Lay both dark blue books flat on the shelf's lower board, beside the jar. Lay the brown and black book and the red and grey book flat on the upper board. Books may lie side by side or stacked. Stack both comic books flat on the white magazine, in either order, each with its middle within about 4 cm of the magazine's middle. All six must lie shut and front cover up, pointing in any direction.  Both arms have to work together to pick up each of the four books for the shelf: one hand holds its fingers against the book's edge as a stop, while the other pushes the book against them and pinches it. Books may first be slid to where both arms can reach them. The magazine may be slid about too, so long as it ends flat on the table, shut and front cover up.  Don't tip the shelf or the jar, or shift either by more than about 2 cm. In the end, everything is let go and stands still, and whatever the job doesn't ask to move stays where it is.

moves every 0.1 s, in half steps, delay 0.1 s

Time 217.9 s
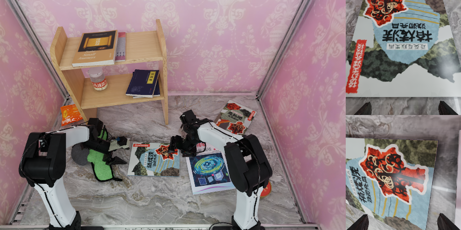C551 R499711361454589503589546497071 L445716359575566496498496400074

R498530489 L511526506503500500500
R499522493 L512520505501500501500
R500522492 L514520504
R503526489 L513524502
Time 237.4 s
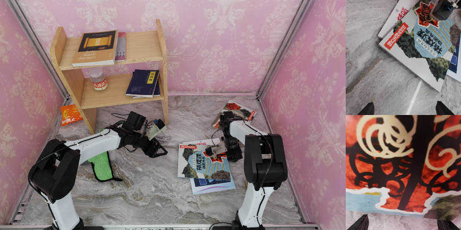C551 R566718364525597505486499599071 L486698361573568509550456425068

R406530482489482515500 L453500499466448507495
R425528479489486512500 L462504499473458506500
R420528478489484512500 L462504499473458506500
R411526476488480511500 L460504501473458506500
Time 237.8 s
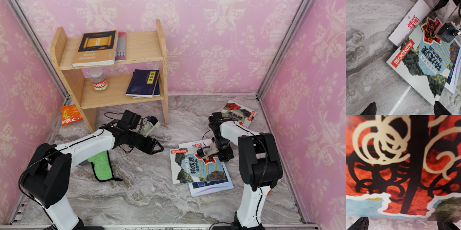C551 R557718365524597507479498598071 L482695361571570513561449440064

R419526476488482511500 L463506498476464506500
R411526473487480509500 L460504498477460504500
R412524469487478509500 L459504497474458504500
R427524469487482509500 L463506498478462506500
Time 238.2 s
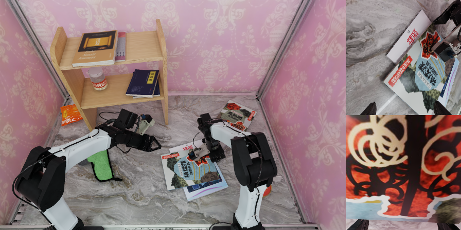C551 R546718365523597510468498595071 L479693361569571516569443455064

R418524466487478509500 L462504499477460504494
R416524463485476508500 L459504499476456503494
R431524465485480508500 L463508498479464503500
R423524459485476508500 L460506498479460503500
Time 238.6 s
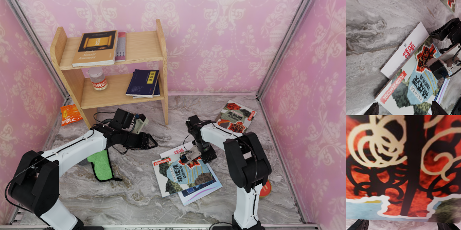C551 R535718363521597513457498590071 L475691361567572520574439472058

R422524455484474506500 L459506497476456503500
R434524460486478505500 L465508497479462503500
R427526452483474505500 L460506498477460502500
R426524448484472503500 L458506498476456500500
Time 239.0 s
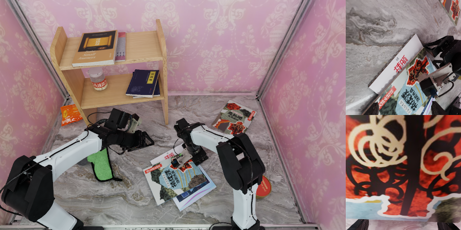C551 R525718361519597515447498585071 L471688361565573524576436489058

R441524453484478503500 L462510497480462502500
R446524452484480503500 L461508495479460503494
R460526455484482503500 L459508494477456502494
R482514474489488499500 L452508492473450500495
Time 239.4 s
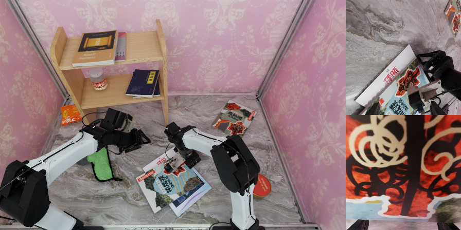C551 R516718358518597517438497579071 L467686360562573527575434508053

R499506487493492495500 L448506493472446499500
R516480499495496494500 L449506492473446497500
R526454511497498494500 L452510492473448497500
R528448516 L461514492479458500500
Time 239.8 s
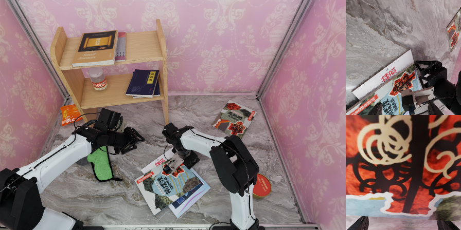C551 R515717357518597516436499577071 L463684359559574532569433528051

R536452534504508499500 L466516495483466502500
R547458552508516503500 L469518496484472503500
R544462555510516505500 L472520496487476504500
R546464563511518506500 L477512499493482504500
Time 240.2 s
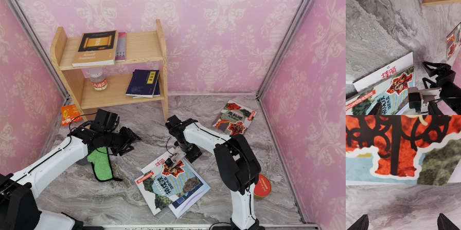C551 R518711363518597517439497580071 L460683359557575534563434541051

R545468565511520506500 L484506503498488504500
R550470571511522506500 L487502506503492506500
R540484550507516505500 L487504506503492506500
R543494547504516504494 L487504506503492506500
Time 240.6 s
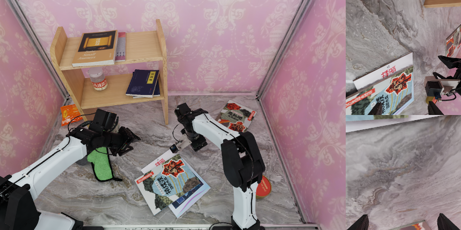C551 R525704376515596524450486586071 L459682358557575535561434543051

R547498549504518504494 L488504508501492504500
R553492565507522507500 L488504508501492504500
R544494552505518506500 L488506508501492504500
R546496550505516506495 L488506508501492504500
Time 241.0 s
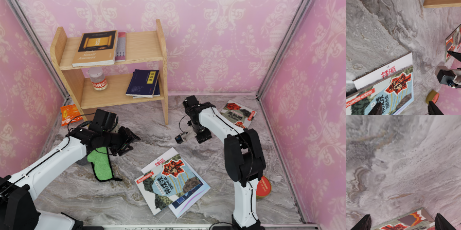C551 R533702385516595526459482589066 L459682358557575535561434543051

R547498549504516507495 L490506507501492504500
R555496561508520509500 L491504505501494504500
R547498546507516507500 L494504503
R550500546507516507494 L497504500
